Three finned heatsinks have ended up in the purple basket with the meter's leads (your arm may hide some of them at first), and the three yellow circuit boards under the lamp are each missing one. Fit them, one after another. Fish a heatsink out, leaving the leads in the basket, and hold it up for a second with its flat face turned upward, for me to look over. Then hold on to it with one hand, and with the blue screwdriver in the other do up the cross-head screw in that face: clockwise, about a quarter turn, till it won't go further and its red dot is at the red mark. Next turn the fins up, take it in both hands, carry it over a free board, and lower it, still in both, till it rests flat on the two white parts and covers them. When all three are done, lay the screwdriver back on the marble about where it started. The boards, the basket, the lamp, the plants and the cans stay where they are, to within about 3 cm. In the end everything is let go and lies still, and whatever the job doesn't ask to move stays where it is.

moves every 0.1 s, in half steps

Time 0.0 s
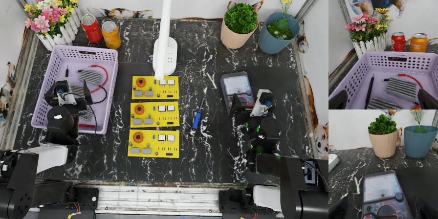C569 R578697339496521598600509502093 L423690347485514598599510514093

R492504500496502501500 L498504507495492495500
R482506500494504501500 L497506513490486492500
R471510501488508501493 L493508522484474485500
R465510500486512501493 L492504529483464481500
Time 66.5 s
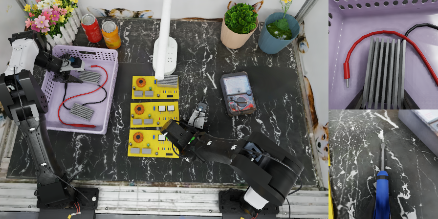C569 R535721325525564573594501467017 L423720368566575498489506401046

R500486500502500501490 L502448508510500500490
R497478503505500505490 L507420513514498499490
R489470507506500507490 L528406506508492490490
R484460512509500510490 L548400493500486482490
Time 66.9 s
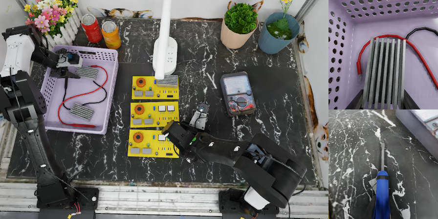C569 R536721323525566571595499467017 L422711369563577503490512401046

R478452518511500512490 L563406481489480472490
R476452522513500513490 L561436481487484470490
R469432524519496510490 L578436473481478463490
R460410524522490505490 L591430466477470456490
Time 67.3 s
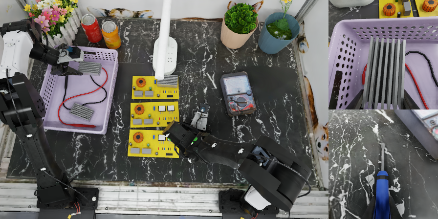C569 R538720321525568568595496469017 L429701365568573503498506400046

R458396522525486502490 L597422458475466455490
R452390524527482502490 L596410471481466455490
R453396526530484503490 L583416484488468458490
R457398525531484501490 L576428484485468456490
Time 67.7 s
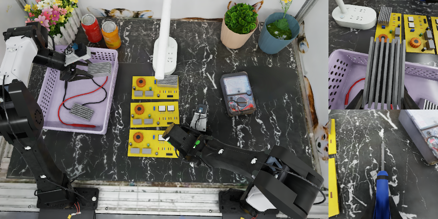C569 R536714318522568570597492478017 L441690357576565506512495401046

R458398522533484498490 L575436478481468455490
R461398526533486500490 L568442482482472457490
R465396525535486500490 L570432481483474457490
R466394522534484498490 L572426481483474455490
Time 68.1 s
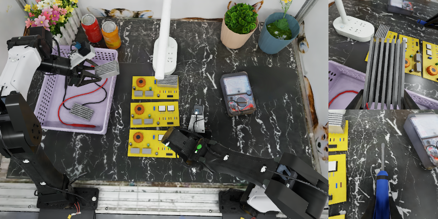C569 R534709316518566573598487488017 L450684351582556511525482405046

R466398522533486500490 L564434483485478456490
R467396518535486500490 L564428483485478454490
R468394514534484498490 L562422485483478455490
R469402518533488500490 L550438492488484460490
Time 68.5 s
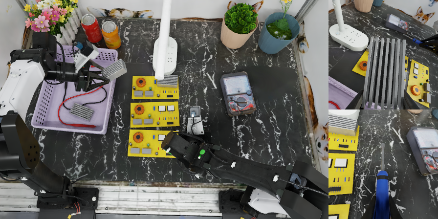C569 R532704314513563576598482499016 L458676345587547516534469411046

R471398515533488500490 L552428492488486460490
R470396513533486498490 L551422490488488458490
R467384508534482498490 L555418481483488457490
R465376506534480498490 L558404476485490454490
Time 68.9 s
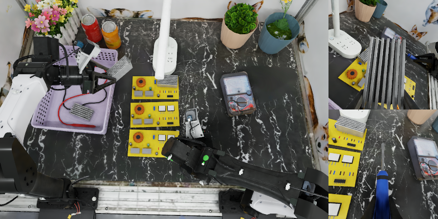C569 R531699311509561579596474509016 L465668341590538521538456419046

R466372506535480500490 L554398475487492454490
R466372506535480500490 L552396475487494456490
R468370504533480500490 L547396474487496456490
R467370502533480500490 L546396470488498458490
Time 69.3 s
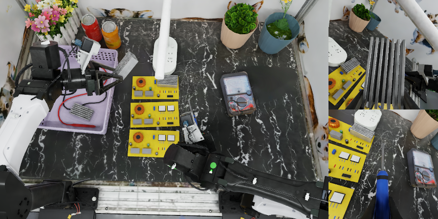C569 R529691307502558581591466522016 L472656336593526526536441428046

R467370502533480500490 L543396465488500458490
R471374499533480500490 L540396462488500458490
R477388506530488505490 L529416475496502466490
R477388506530488507490 L525418474496500466490
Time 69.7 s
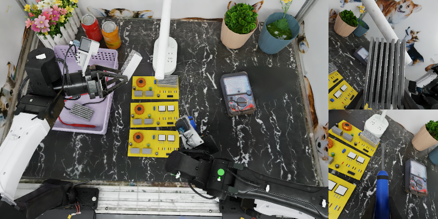C569 R527684304496556583584458533016 L477645329596512526527428436046

R476386504531488509490 L522416472494496465490
R477390506529490511490 L519432475497496470490
R476384504530488513490 L517420467497496464490
R478380501529488511490 L516410463496494458490
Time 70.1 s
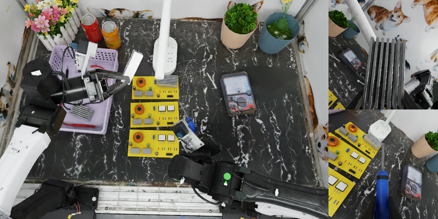C569 R527680302492554584579452539016 L480638324596504527519420443046

R478388503528492514490 L512428472498494466490
R478384501528490514490 L507420470497494460490
R481384498529488511490 L503416470495492454490
R482380492529484510490 L500416465491492447490
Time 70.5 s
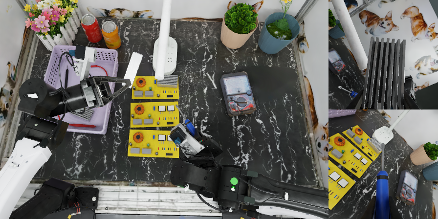C569 R525674299485553584570446546016 L483630317595490529504411454046

R483372490529482511490 L498410457492494442490
R486372491529482511490 L488404460494492440490
R487374491529482510490 L482402461493492436490
R489378490529482510490 L477404462494494433490
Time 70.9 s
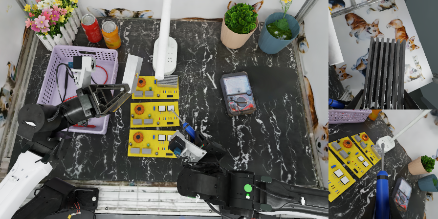C569 R524667294477551583559439554016 L484622309590472532484408464046

R489378488527482510490 L471408464492494434490
R491378490527482510490 L465412465492494432490
R493378489525482510490 L459412465494496432490
R493378489525482510490 L452412464493496430490
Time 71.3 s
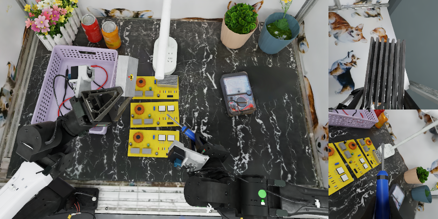C569 R523660291469549581546433558016 L483614304581454537461412474046

R495380487523482511490 L447414467493496430490
R495384487523480511490 L443418466493496430490
R497386486522480513490 L436422466493498430490
R499390488520482514490 L432426467491498428490
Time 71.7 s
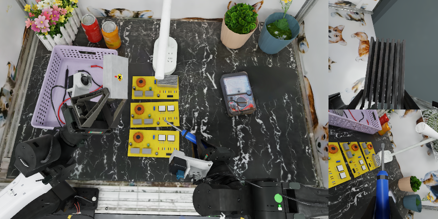C569 R523653287462548579532426560016 L479606299567438541439423482046

R497392486518482514490 L429430468489498429490
R495400489516484517490 L425434469489500429490
R496406493515488519490 L419438472487500429490
R496416499512494524490 L414442475485500430490
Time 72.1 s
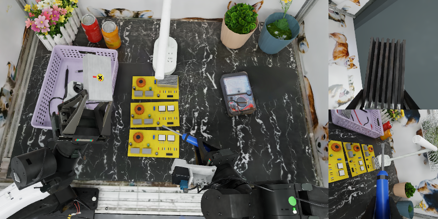C569 R524648285457548577521422560016 L473598295548426547420441489046

R494420501510498526490 L414446475486502431490
R495424503509500531490 L410448476484502432490
R493424506507502531490 L410448476484504434490
R493424506508504533490 L424454481491502445490
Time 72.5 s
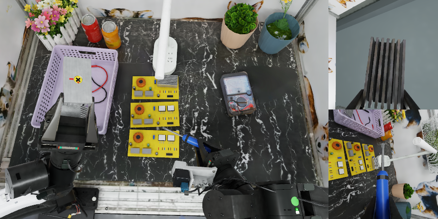C569 R524648284457548576518422559016 L465594291530422555408462497046

R493424506508504533490 L424454485494502448490
R493430506508504533490 L431460488495502454490
R494446508507506527490 L439462484496504458490
R491466506505504519490 L449468483497506464490
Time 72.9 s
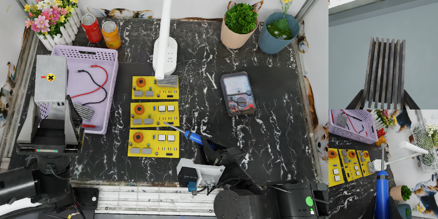C569 R524640285452541578527423557016 L457589290516421559402479499046

R491478504503504512490 L462474487501504471490
R490490500499502506490 L465478490502502475490
R494498499 L469478489503502477490
R496502499 L472478488503504477490
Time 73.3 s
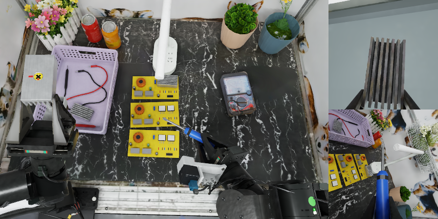C569 R524638285452538579531423556016 L453588290510422562401488500046

R498504499 L472476486503504477490
R500504498 L472478488503504477490
R500504498 L481482488504502483490
R500504498 L487486491505500488490
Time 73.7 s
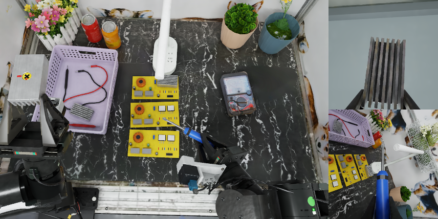C569 R523638285452538579532424556016 L449586289505423563400496502046

L494488491506500492490
L498490492507500494490
L500488492509500494490
L500488492509500494490
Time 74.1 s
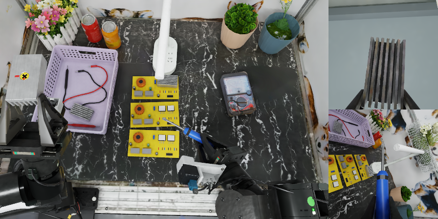C569 R523638285452538579532424556016 L449586289503423563400497502046

L500490492507500496490
L502492491506502499490
L500494492506502501490
L502494493
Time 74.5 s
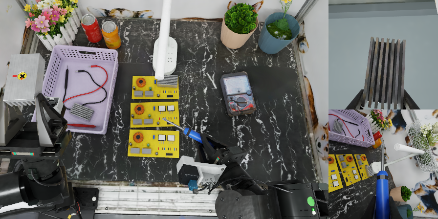C569 R523638285452538579532424556016 L449585288502422562400499502046

L503496495
L503498497
hold
hold
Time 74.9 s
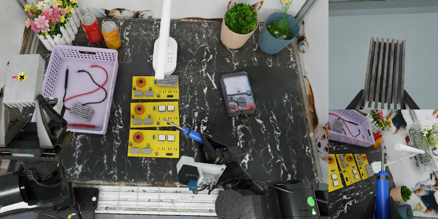C569 R523638285452539579531424557016 L449585288503421561400498502046

hold
hold
hold
hold
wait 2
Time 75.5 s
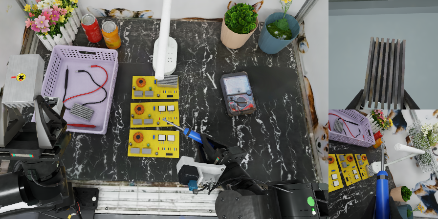C569 R523638285452539579531424557016 L449585287503420561400499503046

hold
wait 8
L512510499502500510490
L524520496505502519490
L546536493508504535490
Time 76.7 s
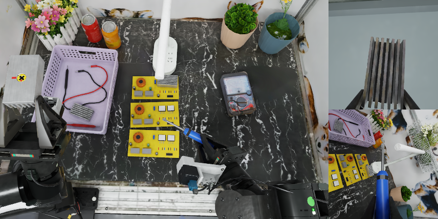C569 R523638285452539579531424557016 L449586287505420560400495502046

L564548493509506547490
L578556492512506557490
L584560490512508559490
L584562490514508560490
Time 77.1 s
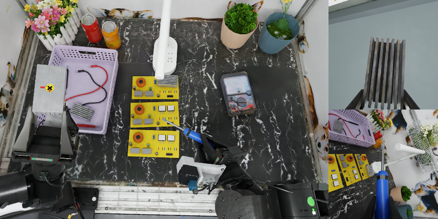C569 R523638285452539579531424557016 L458593286527421556405470503046

L582566491514510560490
L577568494514510560490
L572572493512512559490
L568574494512514557490
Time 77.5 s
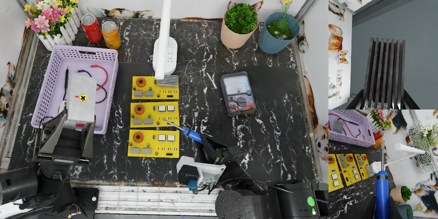C569 R523638285452539579531424557016 L467602286551429549418443503046

L565576495510514557490
L557578497510514557490
L550576496511514555490
L542576496511516553490
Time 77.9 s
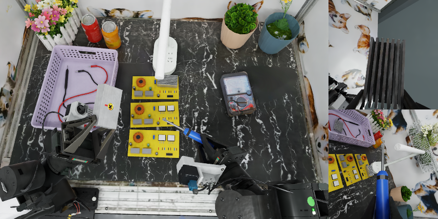C569 R523638285452539579531424557016 L476614287573447544439421506046

L538574495513516553490
L530570495515516552490
L525564494516516550490
L517558494518516549490
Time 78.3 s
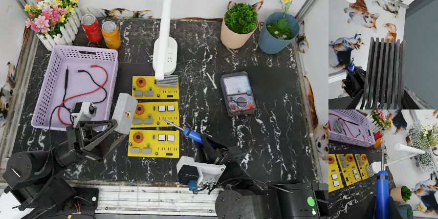C569 R523638285452539579531424557016 L480629289588471537465407511046

L513552493521518546490
R490506500 L507548496523518546490
R484510500 L506546501524516541490
R479512499 L504534499522514532490
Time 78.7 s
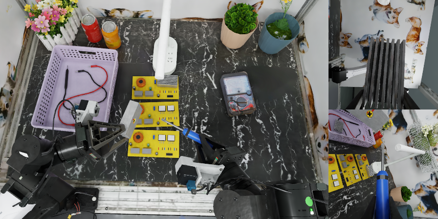C569 R522638285452539579531424557016 L481640289596494528490401511046

R475516500500498502490 L502524500523512525490
R473518498 L499516502523510519490
R473520498 L498506507524506515490
R477520499 L498500509525504510490
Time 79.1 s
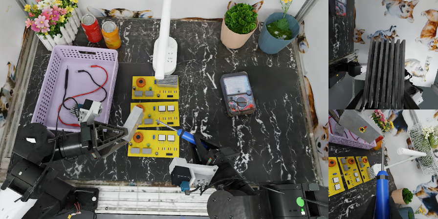C569 R519639285451538578531424557016 L481647289598505521502401511046

R477520499 L500488508524502507490
R481522498 L500480508523498503490
R479522499 L500472508522496499490
R480522501 L498470511522496497490
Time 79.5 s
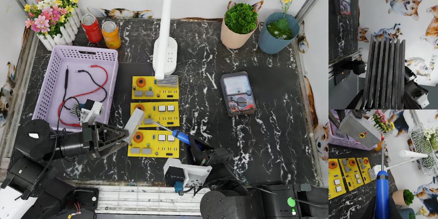C569 R516640284451538578531424557016 L481648289598508519506401510046

R479522499 L498470511522496497490
R485518499 L498470511521494495490
R492516500 L500472510519494495490
R496516501 L500478510516494496490
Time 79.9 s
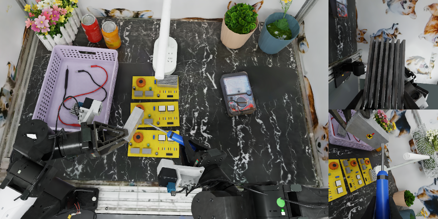C569 R514642284451539578530423557016 L481646289598506520505400505046

R498512500 L500484508510496498490
R500514500 L499490506506496499490
R500510500 L501496504
R502504501
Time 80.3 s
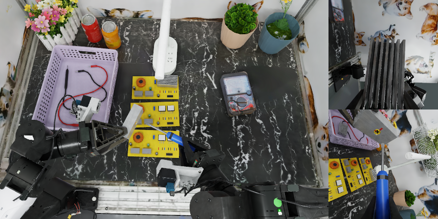C569 R513644284452539578530423557016 L481644290598504522504400500046

R502500501 L500504502
hold
hold
hold
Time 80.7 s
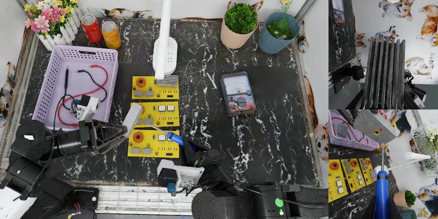C569 R514644284451539578530424557016 L481644290597504523504400500046

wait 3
R490498509500494500490
R483494516500490500490
R480490519500488500490
R480486513500488500490
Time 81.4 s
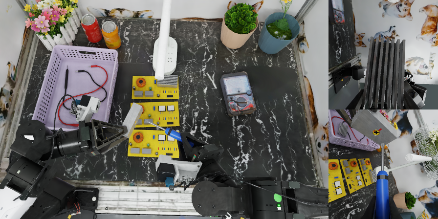C569 R512644287450540577528423558016 L481644290597504523504400500046

R478490503500488502490
R477496499500492502490
R479498497
R481502498
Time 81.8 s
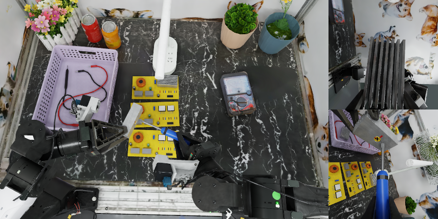C569 R510643287447539575526423559016 L481644290597504523504400500046

R481504498
R485504499
R485502499
R490500500
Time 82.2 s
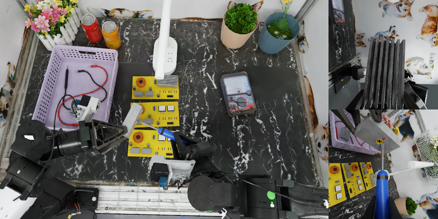C569 R508644287447539575526423559016 L481644290597504523504400500046

R492500500
R494500501
R494500499
R494500499
R494498499
R494498501
R496498501
R496498499
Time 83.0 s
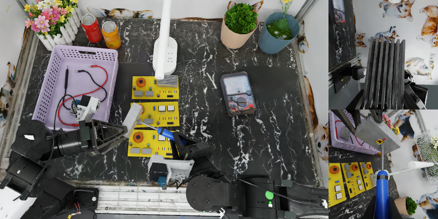C569 R508644288447540575526423558016 L481644291597504523504400501046

R496498499
R496498499
R496498499
R496498499
R495496497
R495496495
R492494494
R494492491
R494494491
R495492489
R493494489
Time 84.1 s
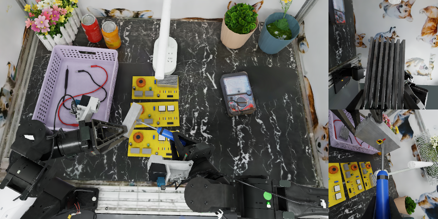C569 R508644287448539576526422557016 L481644291597505524504400501046

R491498490
R491498490
R491500490497496505490
R490498492497496505490
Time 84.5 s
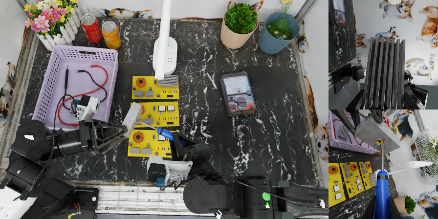C569 R508644287449539577526422557016 L481644291597505524504400501046

R490496494497496503490
R488498495
R490496494497496505490
R492494494497496505490
R492494494497496505490
R490496494497496505490
R490496494497496505490
R490496494497496505490
R492494494497496505490
R492494494497496505490
R492494494497496505490
R493494496
R493494496
R493494496
R500496492
R507496488
R514494482
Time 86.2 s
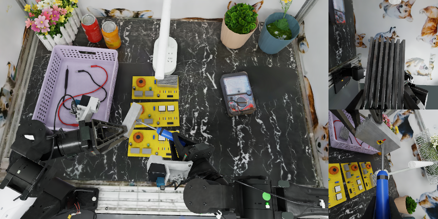C569 R508644287448539576527423558016 L481645291597504523504400501046

R519494477
R528488473
R536482471 L499500504
R536474471503504495490 L496502511500494500490
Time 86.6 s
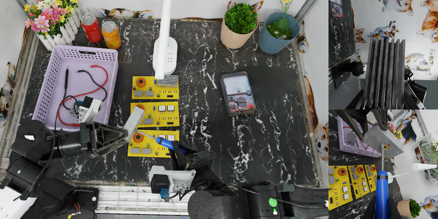C569 R507643280442539571526426562016 L481644288598504518504400501046

R537468475503508495490 L496502517500490500490
R544488504508516490490 L496500517500490500490
R545504524513520485490 L495496515502490500490
R542514539514520482490 L497494513502492500490
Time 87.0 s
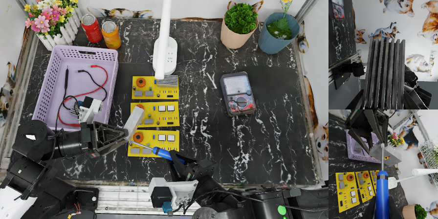C569 R506639275438539567527430566016 L481645289598505520504400502046

R539516542514520482490 L498494509
R535518541514518482490 L499494504
R528520539514514482490 L498494500
R523524536514512482490 L498494500
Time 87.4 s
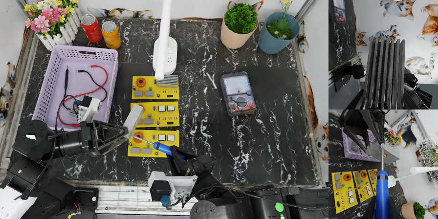C569 R506640278440539570529429564016 L481645290597505522505400502046

R524522531514512482490 L500494498
R527518526512510483490 L500494498
R530516522512510483490 L500494498
R532516523510512483490 L500494498
